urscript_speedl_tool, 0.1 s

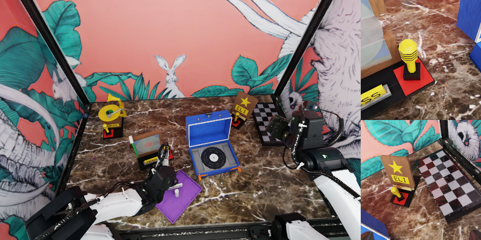R 361 537 415, 23 48 85, 90 23 -37, 77. L -69 748 359, 12 52 85, 99 1 -15, 41. Camera 827, -1 78 63, 100 1 0

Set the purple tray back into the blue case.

speedl(in_tool([0.000, 0.000, 0.000, 0.00, 0.00, 0.00]), a=5) # right
rq_move(49) # right
speedl(in_tool([0.007, 0.047, -0.129, 0.04, -0.38, -0.16]), a=5) # left
rq_move(145) # left
